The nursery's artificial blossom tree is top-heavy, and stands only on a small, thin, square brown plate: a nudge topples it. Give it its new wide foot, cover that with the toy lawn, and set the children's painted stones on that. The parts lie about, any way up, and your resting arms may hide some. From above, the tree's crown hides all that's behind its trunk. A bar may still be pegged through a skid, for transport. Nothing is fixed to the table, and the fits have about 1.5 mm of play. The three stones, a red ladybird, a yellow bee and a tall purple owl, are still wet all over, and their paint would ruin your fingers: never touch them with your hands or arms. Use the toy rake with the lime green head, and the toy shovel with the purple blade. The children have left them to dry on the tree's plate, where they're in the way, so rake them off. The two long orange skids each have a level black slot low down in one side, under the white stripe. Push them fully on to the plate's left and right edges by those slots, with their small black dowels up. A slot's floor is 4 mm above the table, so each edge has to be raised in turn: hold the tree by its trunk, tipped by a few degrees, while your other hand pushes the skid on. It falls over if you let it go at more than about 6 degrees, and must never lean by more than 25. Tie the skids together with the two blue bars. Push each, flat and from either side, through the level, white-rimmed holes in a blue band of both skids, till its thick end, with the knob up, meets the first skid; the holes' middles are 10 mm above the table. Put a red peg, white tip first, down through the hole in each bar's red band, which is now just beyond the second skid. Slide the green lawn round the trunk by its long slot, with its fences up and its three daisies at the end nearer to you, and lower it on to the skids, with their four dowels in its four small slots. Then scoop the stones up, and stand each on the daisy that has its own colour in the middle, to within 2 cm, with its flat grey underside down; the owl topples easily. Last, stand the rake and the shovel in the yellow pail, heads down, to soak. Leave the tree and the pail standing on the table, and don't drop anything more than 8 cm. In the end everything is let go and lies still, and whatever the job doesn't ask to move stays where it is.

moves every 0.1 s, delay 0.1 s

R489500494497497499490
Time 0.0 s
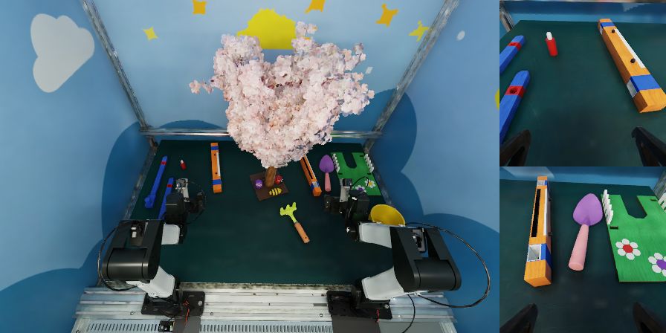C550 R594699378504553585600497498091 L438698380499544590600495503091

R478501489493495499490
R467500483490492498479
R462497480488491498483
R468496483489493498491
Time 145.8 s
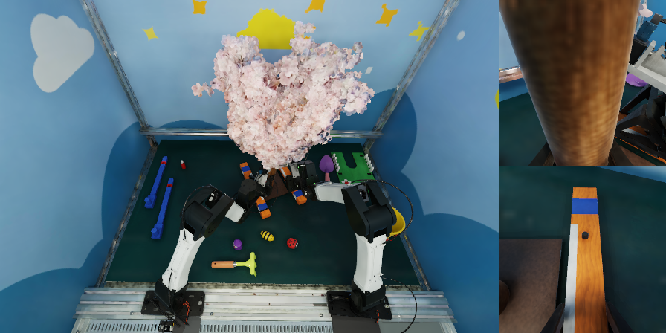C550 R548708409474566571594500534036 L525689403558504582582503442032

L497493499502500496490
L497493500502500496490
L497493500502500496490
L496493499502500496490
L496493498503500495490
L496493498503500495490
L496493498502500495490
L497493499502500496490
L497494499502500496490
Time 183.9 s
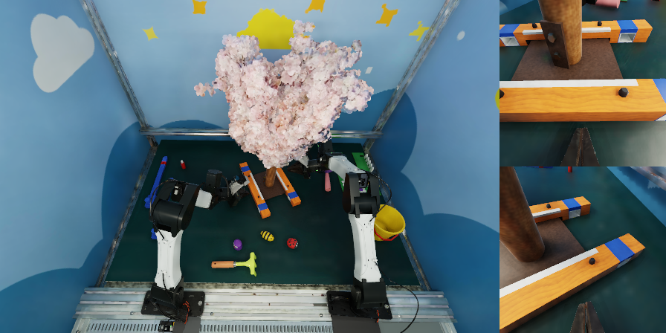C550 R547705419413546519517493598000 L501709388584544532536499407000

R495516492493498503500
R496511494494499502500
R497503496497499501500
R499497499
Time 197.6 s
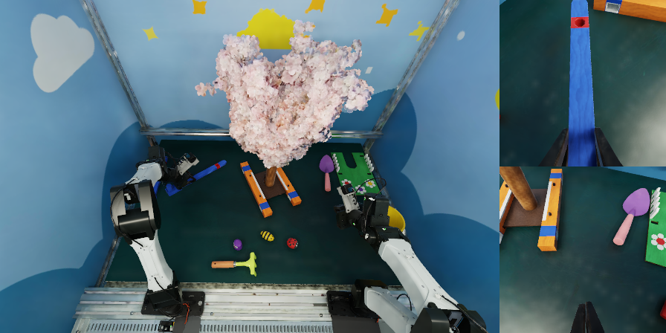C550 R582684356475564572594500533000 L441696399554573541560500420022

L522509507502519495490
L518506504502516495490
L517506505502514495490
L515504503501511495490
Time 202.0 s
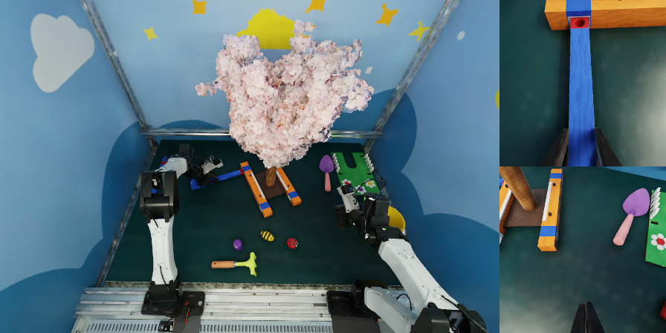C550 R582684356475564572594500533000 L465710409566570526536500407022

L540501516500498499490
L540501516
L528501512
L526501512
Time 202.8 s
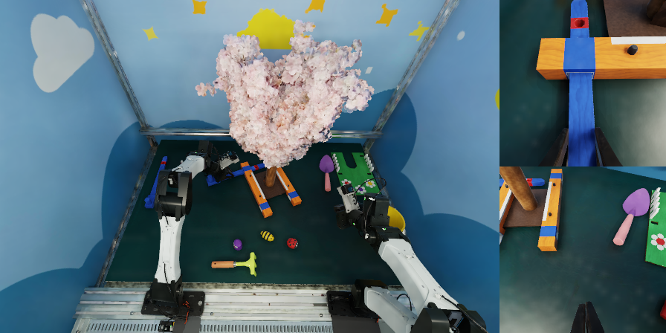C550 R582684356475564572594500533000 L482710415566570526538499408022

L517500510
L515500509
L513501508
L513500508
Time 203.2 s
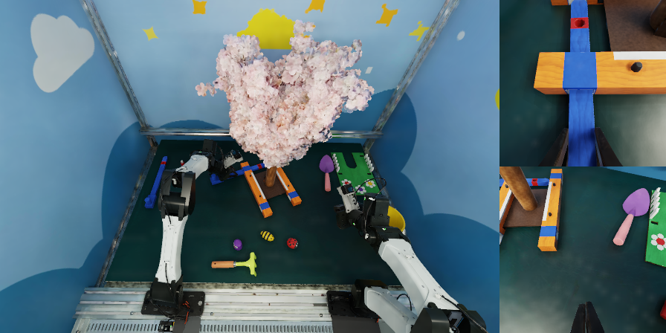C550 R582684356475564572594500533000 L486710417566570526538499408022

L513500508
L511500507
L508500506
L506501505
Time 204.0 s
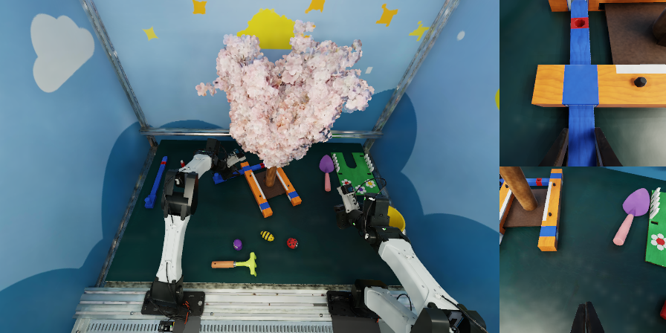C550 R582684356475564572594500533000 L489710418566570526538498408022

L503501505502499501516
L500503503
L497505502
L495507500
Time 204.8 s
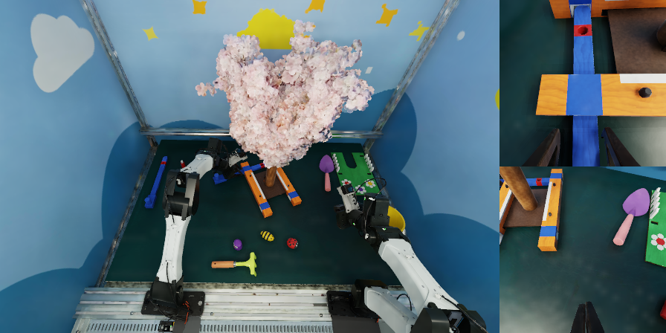C550 R582684356475564572594500533000 L490709420566570528539501408039

L498502498
L499502498
L499502498
L499502498
L499502498
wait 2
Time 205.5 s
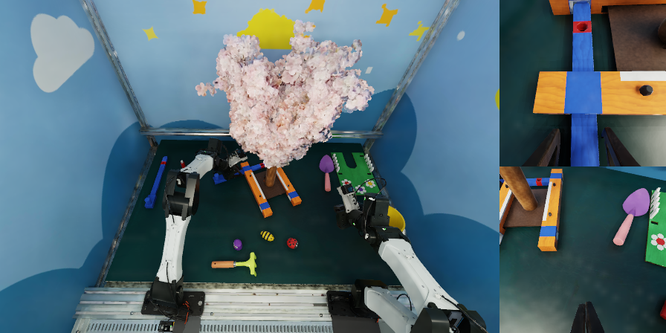C550 R582684356475564572594500533000 L490710419566570528539500408039

hold
hold
L495485497
L490472494
L483456482
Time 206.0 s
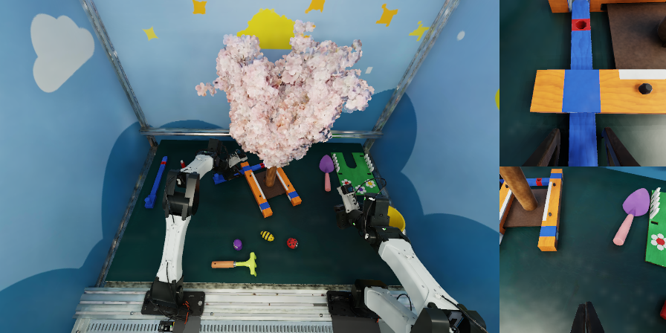C550 R582684356475564572594500533000 L490711418565571527539499408039

L476439474
L472427463504501499500
L482437472505501498500
L485445465504502498500
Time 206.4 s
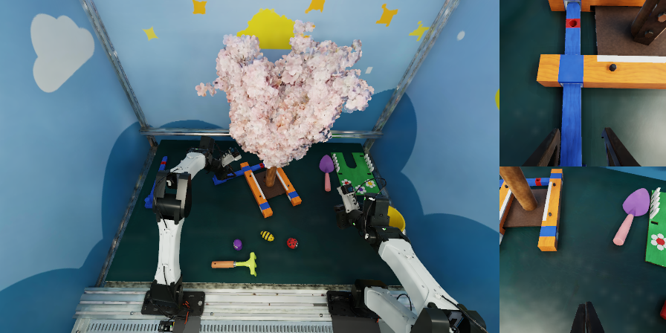C550 R582684356475564572594500533000 L482699411564572527541498409039

L483454458502503498500
L477454446500503498500
L471453453502502498461
L470457461504502497461
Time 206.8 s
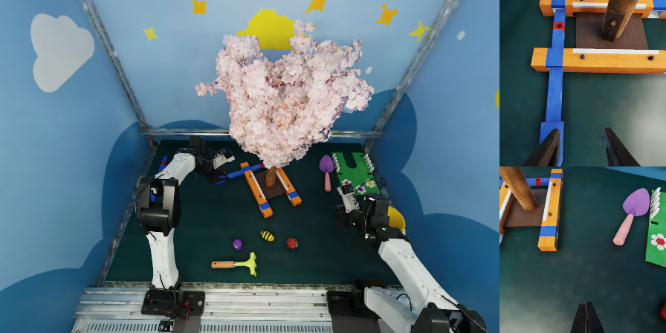C550 R582684356475564572594500533000 L475689398563573526541497409028

L472467464503503497484
L483481473501503498500
L482494482501503498500
L479503489502503498500
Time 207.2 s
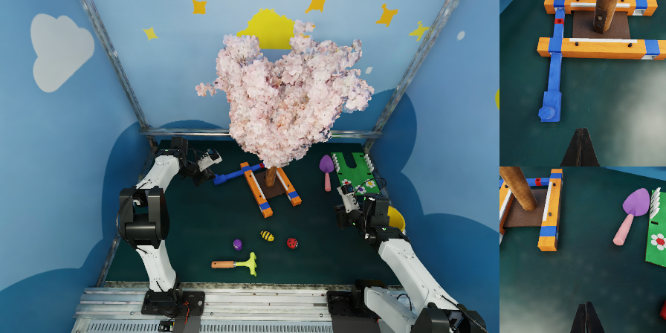C550 R582684356475564572594500533000 L465682390563573528542498409000

L480513500503503498500
L483520512503502498500
L492527519502503497500
L496531525502503497500
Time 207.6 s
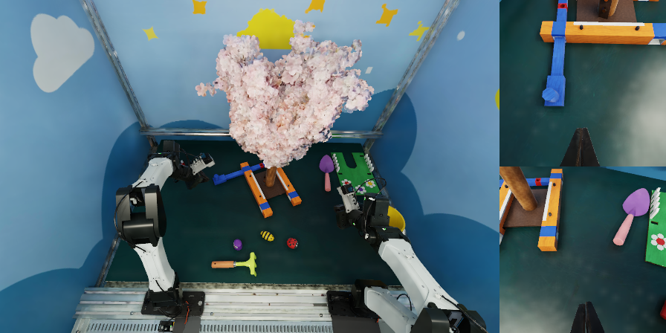C550 R582684356475564572594500533000 L458688390563573528542498409000

L497526530504503497500
L497520535507502498500
L498508529507502498500
L499511526507501498500
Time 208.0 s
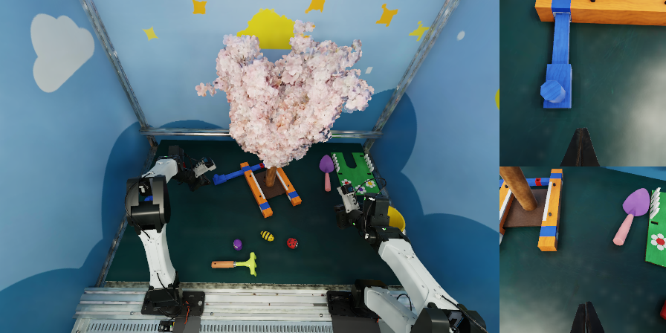C550 R582684356475564572594500533000 L457702397563573525541496409000

L500516526506501498500
L500512521505501497500
L508510519504501497500
L516505516504501497500
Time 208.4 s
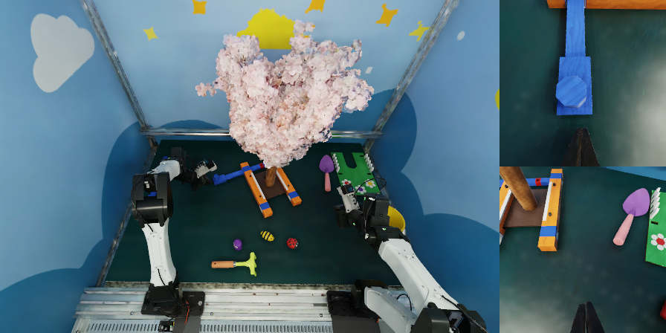C550 R582684356475564572594500533000 L457710402563573526541497409000

L525497519505501497500
L532494521504501497500
L537492521503501498500
L536492521
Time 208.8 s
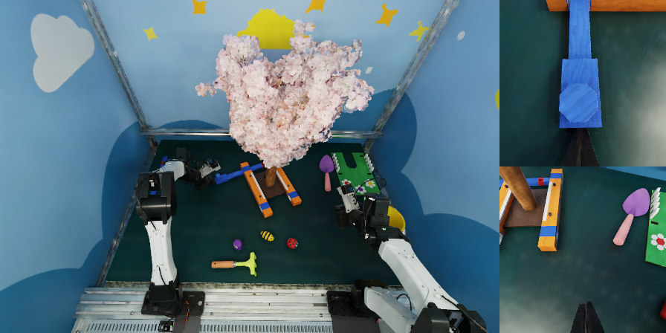C550 R582684356475564572594500533000 L461712406563572527541498409000

L530492516502501498500
L533493515503502497500
L530493513502501497500
L532492513502502497500
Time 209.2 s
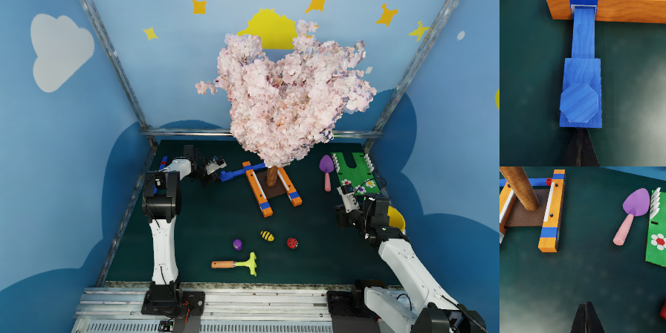C550 R582684356475564572594500533000 L466712409562573528542499409000

L531492511503503497500
L531493509503503497500
L525493508503502497500
L525493509502503496500
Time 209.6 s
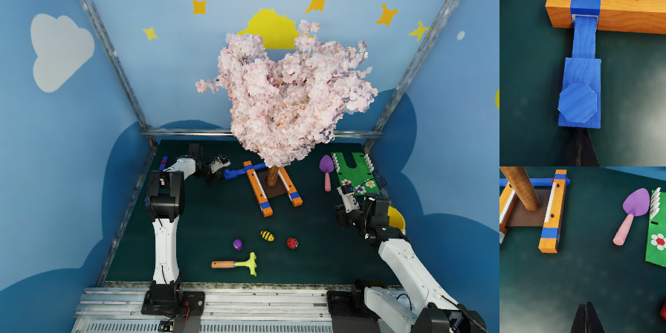C550 R582684356475564572594500533000 L470712411562573528543499410000

L526492509503503497500
L528492509503504497500
L526492507503503497500
L525493507503503497500
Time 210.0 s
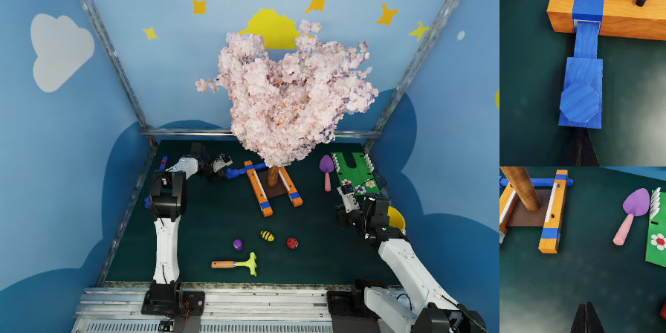C550 R582684356475564572594500533000 L473712413562573529543499410000

L525492506503504497500
L524492506503504497500
L524492505503505496500
L522492503503504496500
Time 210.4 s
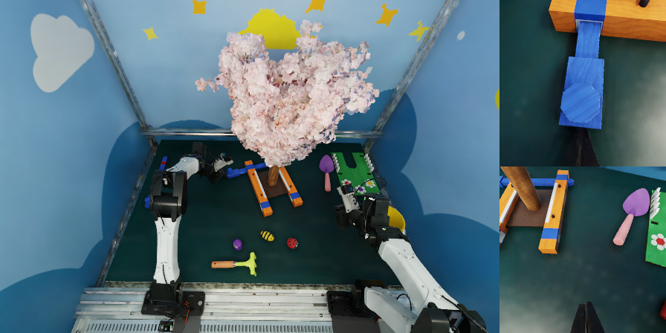C550 R582684356475564572594500533000 L473712414561574529544499410000

L522492503503505496500
L520493502503504496500
L518493501502504496500
L514494499501503497500
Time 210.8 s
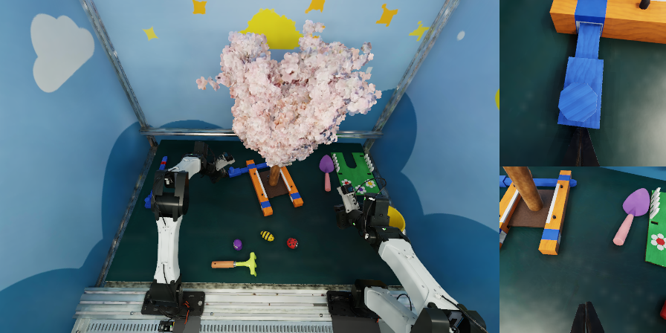C550 R582684356475564572594500533000 L476712415562573530543501410000

L510495497500503497500
L507495496500502497500
L506496496500502497500
L505496496499502497500
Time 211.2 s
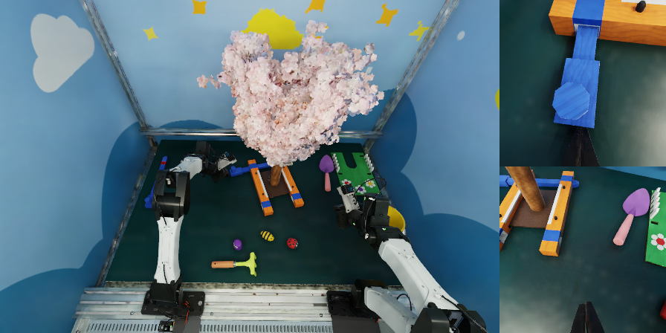C550 R582684356475564572594500533000 L477711416562572530543501410000

L508496498499502497500
L511496499500502497500
L513496500500502497500
L514496500500502497500
L514497501
L514498502
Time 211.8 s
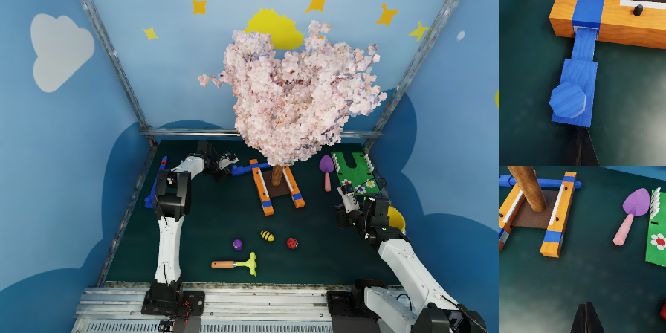C550 R582684356475564572594500533000 L479711416563572530542501409000

L511499501
L507500499
L503500498
hold
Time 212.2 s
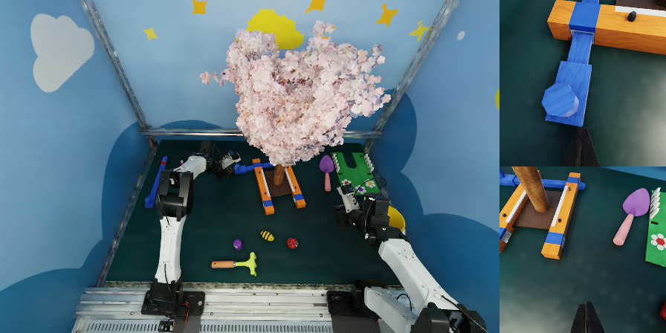C550 R582684356475564572594500533000 L483710417564570530541501409000

L500501498
L500501498
L500501498
L500501498
L500501498
L500501499
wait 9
R511499509501495501500 L495501499
R522498518502490501500 L489500500500502500500
R528495528504485502500 L489500503500504499500
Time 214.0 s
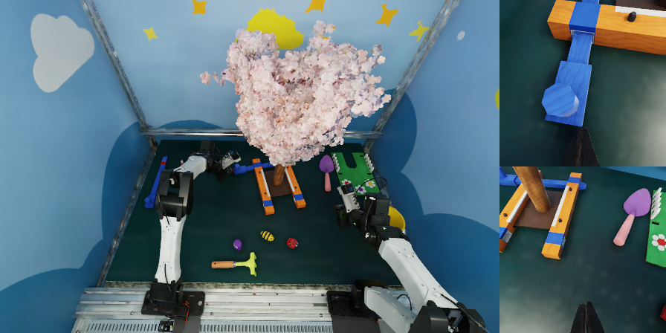C550 R584684357474565572594501533000 L483710417565571529541500409000

R523493532506479502500 L488501507501505499500
R515492530508476502500 L487500510502505499500
R506491534510474502500 L485501514503506500500
R499496535509474503500 L483500516504506501500
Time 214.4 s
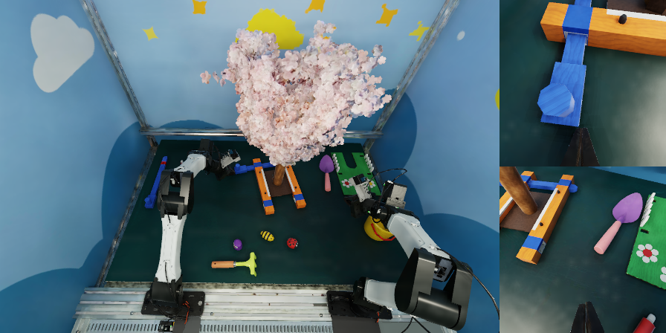C550 R596685368464563568590504544000 L484710417569568523535496406000

R494500525506479503500 L481500515504504502500
R490503524505481504500 L478501510504501504500
R487504526505481504500 L475501509504498505500
R487505527504483504500 L474502509503496506500
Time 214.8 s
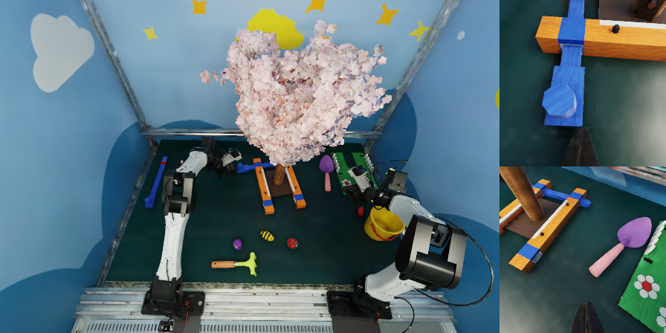C550 R597685380450558564580502560000 L486709419574565517526496404000

R483509527503483504500 L473502510503495506500
R476509527502483505500 L473502510503495506500
R474510531502482505500 L477503509503496506500
R479509520501486505500 L479503508502496506500
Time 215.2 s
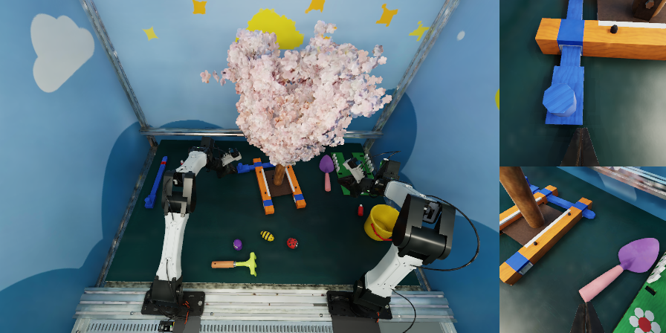C550 R594688392440555558570501571000 L485709419574565518526497403000

R478510518500487505500 L485502506502496505500
R475511519500487505500 L493501503501498504500
R470513527501485505500
R474513516499488504500
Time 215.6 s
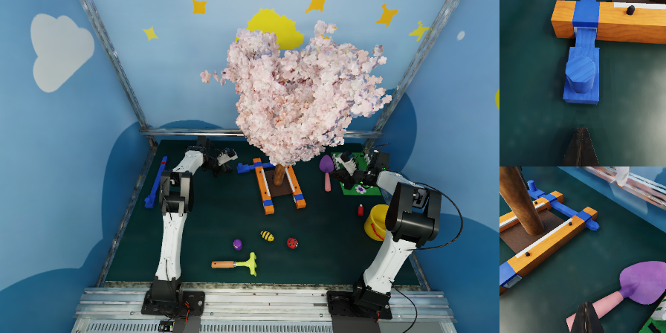C550 R589690402432552553561499579000 L480710421570568521529500404000

R473514514498489504500 L502498499
R472513515498490505500 L502498499
R467515523499489505500 L501497499
R472515513498491504500 L501497500
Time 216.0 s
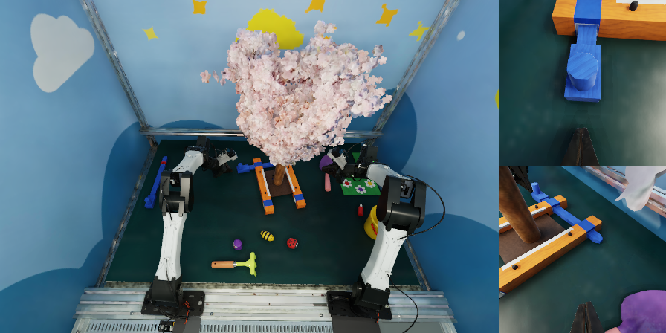C550 R582693411427549547553498585000 L480711421570569522530500405000

R471516512497491504500 L501498500
R471515514497491504500 L501497500
R467516521499490504500 L501497500
R472517511497492504500 L500497500
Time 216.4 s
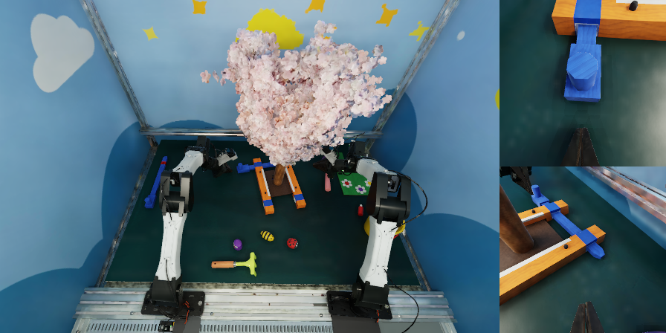C550 R575696420423548542546497589000 L480711421570569522530500405000

R470519509496491504500 L501497500
R472518511496492504500 L500498500
R472516516497492504500 L501498500
R476517506495493504500 L500498500
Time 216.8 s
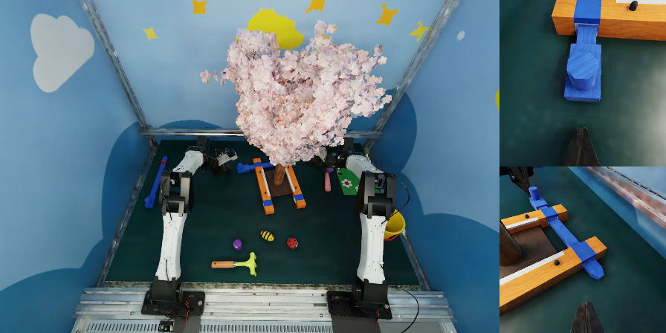C550 R567699427419546538540495592000 L480711421570569522530500405000

R477519498494494504500 L501498500
R480520493494495503500 L500498500
R482520494495496503500 L501498500
R485517495495497503500 L500498500
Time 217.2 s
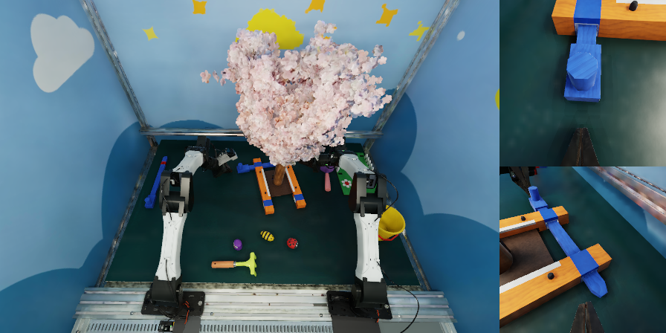C550 R561702430417545534536496593000 L480711421570569522530500405000

R487515495496498503500 L501498500
R488513495497498502500 L500498500
R489514495497499502500 L501498500
R488517493496499502500
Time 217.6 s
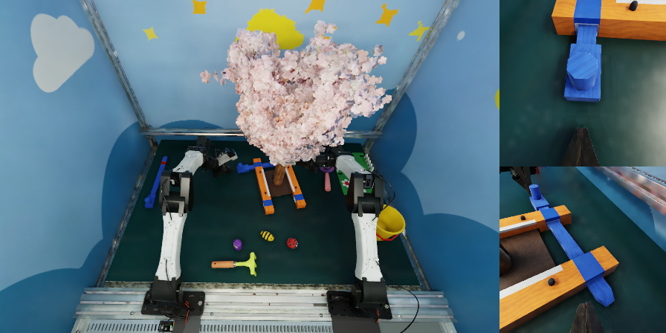C550 R558704430417544533535495594000 L480711421570569522530500405000

R488520492495499502500 L500498500
R489519492495499502500 L500498500
R491516493495499501500
R494516493495499501500
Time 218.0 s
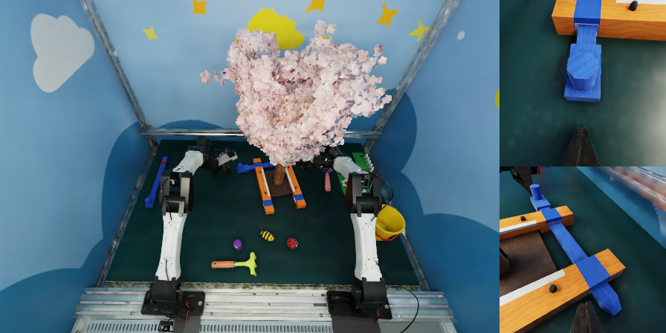C550 R555706430416544533534495594000 L480711421570569522530500405000

R495515493495499501500
R496515494495500501500
R496515493495500501500
R496516493495500501500
